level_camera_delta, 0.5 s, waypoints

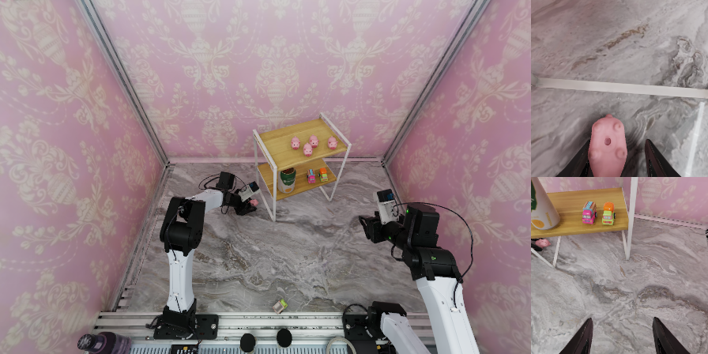R 325 649 365, -21 59 78, 97 0 26, 56. L -69 887 563, 64 73 26, 42 -4 -91, 49. Camera 906, -1 77 63, 100 1 0

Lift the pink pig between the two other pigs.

R500500500500500500501 L499501509502497502501
